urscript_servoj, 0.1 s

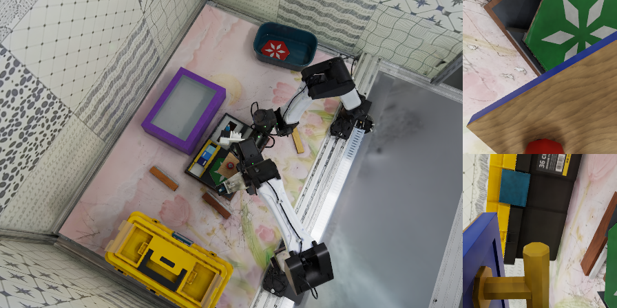R joints 43 118 46 64 -40 71, 273 101 109, 11 99 -12, 20 -14 -97, 11. L joints -42 81 68 -63 -2 -91, 225 118 154, 17 -16 -97, 76 -61 23, 37. Camera 158 376 1189, 14 -28 -95, -89 -45 0
servoj([0.7483, 2.0675, 0.7979, 1.1106, -0.7066, 1.2384]) # right
rq_move(224) # right
servoj([-0.7254, 1.4132, 1.1816, -1.0949, -0.0298, -1.5935]) # left
rq_move(147) # left

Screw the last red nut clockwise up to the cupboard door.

rq_move(255) # right
servoj([-0.7173, 1.4078, 1.1759, -1.0893, -0.0292, -1.9633]) # left
rq_move(160) # left
